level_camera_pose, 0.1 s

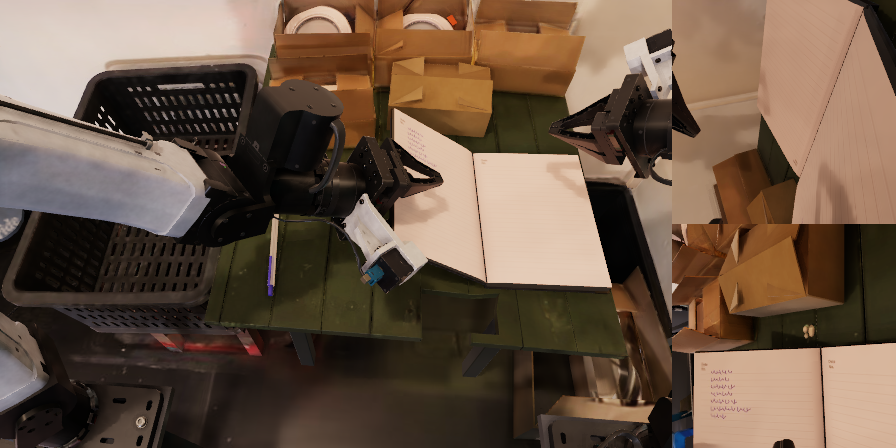R 249 424 385, -62 57 54, 64 77 -8, 0. L 78 447 311, 86 45 23, -44 89 -12, 58. Camera 550, -3 85 52, 100 4 0
R562606346438557554564577492000 L519612328586545523456589488058

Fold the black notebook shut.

L526604328586545524457589487048
